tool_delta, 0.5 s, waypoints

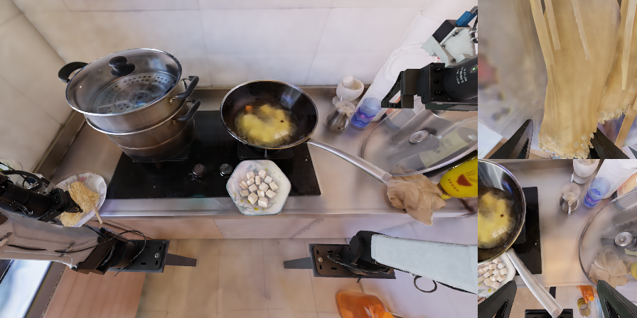R 357 252 295, 1 87 49, 100 1 -5, 92. L -529 540 136, 3 100 -1, 75 -2 66, 57. Camera 569, -1 85 53, 100 1 0

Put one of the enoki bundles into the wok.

R500500500 L520501500501501503501
